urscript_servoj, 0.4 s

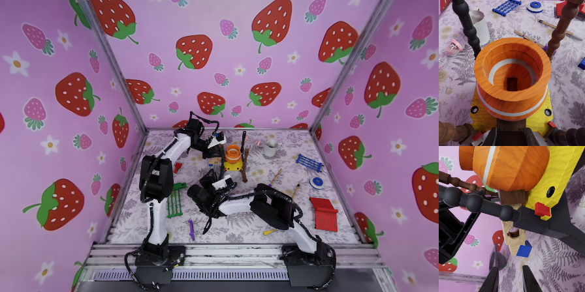R joints 68 129 80 19 74 97, 340 92 119, 98 -15 -14, -18 -36 -92, 22. L joints -15 121 103 -49 50 62, 426 53 165, 3 -81 -58, -100 -3 0, 25. Camera -124 55 882, 64 0 -77, 0 -100 -1
servoj([1.1790, 2.2587, 1.3944, 0.3316, 1.2876, 1.6930]) # right
rq_move(196) # right
servoj([-0.2636, 2.1095, 1.7972, -0.8580, 0.8805, 1.0839]) # left
rq_move(186) # left

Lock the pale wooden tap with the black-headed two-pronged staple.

rq_move(193) # right
servoj([-0.2738, 2.1173, 1.7661, -0.8072, 0.8754, 1.0659]) # left
rq_move(255) # left
